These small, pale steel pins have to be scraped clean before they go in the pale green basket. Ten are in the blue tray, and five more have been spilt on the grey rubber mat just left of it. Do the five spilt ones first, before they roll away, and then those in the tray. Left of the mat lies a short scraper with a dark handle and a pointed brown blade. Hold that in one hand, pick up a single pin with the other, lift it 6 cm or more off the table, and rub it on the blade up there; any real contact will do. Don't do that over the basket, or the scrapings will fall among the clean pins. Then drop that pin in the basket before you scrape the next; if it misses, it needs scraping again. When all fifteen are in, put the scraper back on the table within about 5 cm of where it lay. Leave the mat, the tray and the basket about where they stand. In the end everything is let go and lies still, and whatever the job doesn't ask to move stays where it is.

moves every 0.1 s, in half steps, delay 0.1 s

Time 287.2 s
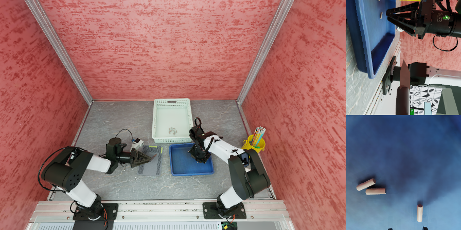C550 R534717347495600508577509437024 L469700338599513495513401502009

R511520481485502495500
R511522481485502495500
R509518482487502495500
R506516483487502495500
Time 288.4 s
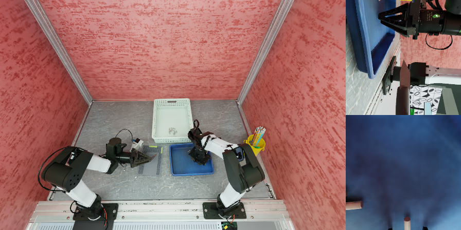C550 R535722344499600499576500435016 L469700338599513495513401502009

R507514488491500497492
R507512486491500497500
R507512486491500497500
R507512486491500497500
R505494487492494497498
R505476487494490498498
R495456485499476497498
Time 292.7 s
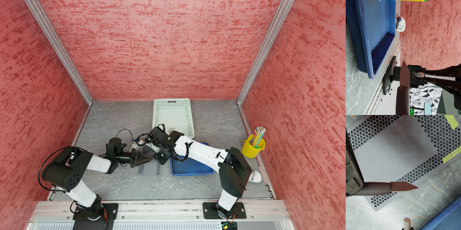C550 R483696341476596517560501580003 L469700338599513495513401502009

R489500502501496503498
R489498502
R489498502
R489498502
R490496503503496503498
R490496503503496503498
R490496503503496503498
R490496503
R486508503501496503498
R481520506500496500498
R483526505
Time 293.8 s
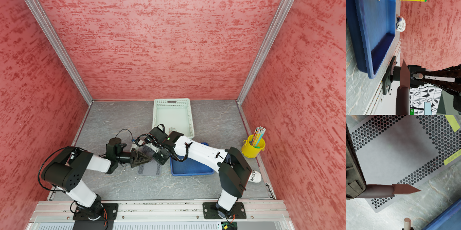C550 R482697342475595517560501580003 L469700338599513495513401502009

R484528503497496497498
R476508513504496506498
R465494521508498514498
R461484526511498517498
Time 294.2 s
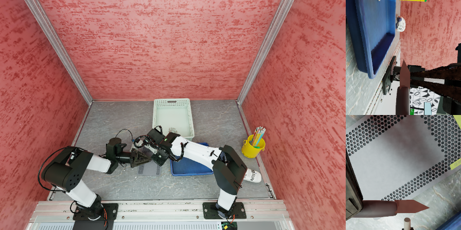C550 R480701342476596517559501581003 L469700338599513495513401502009

R463484525511498517498
R463484525511498517498
R463484527511498517498
R464484527511500517498
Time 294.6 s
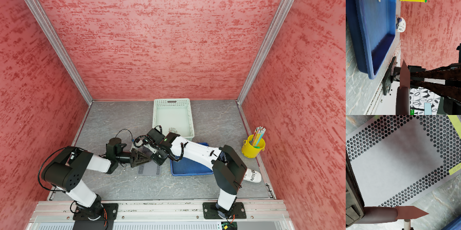C550 R479701343476595518559500581003 L469700339599513496513401502009

R466484528511500517498
R467480531511500517498
R469476531513502517498
R473472533513502517498
R477470534513502517498
R486470539511506517498
R495468543511508517498
R505468551512512515498
R515466557512514513498
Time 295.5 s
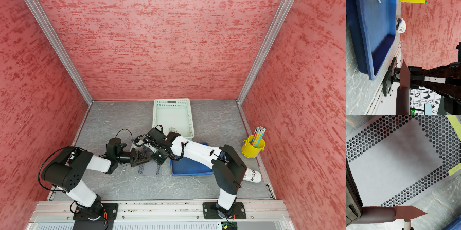C550 R480701344475595517560502580003 L469700339599513496513401501009

R525454571513510511498
R532446576512504509498
R536442583512494502498
R535444585511486498498 L501502504
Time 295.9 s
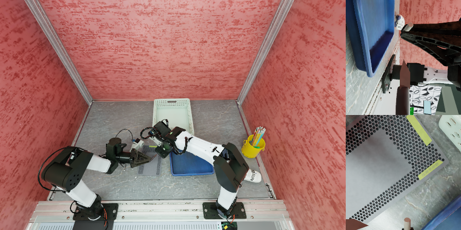C550 R485698354474594522565500576003 L469699338599512494512401501009

R537458580507482492498 L501502504
R536484575502478488498 L501502504
R537498573501478485498 L501502504
R535500574501476485498 L499502504
